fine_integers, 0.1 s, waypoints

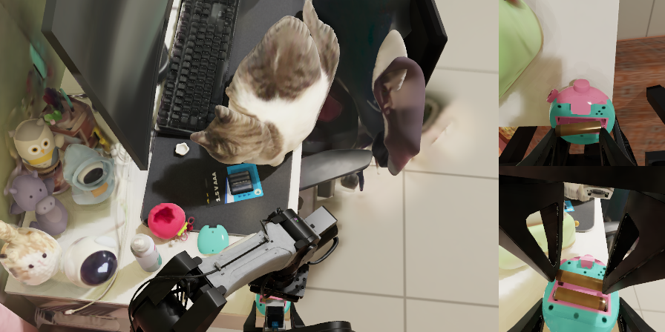R 158 -51 13, 95 -11 -30, -12 -99 0, 69. L 180 -52 44, -12 10 -99, -34 -94 -6, 44. Camera -115 27 1219, 43 -5 -90, -11 -99 0
15805,-5067,1297,24793,-1462,18095,6861,18019,-5237,4434,-30104,5179,2087,4371

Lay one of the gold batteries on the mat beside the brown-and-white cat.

15872,-5070,1225,24806,-1410,18059,6290,18183,-5668,5123,-30458,5233,1778,4158
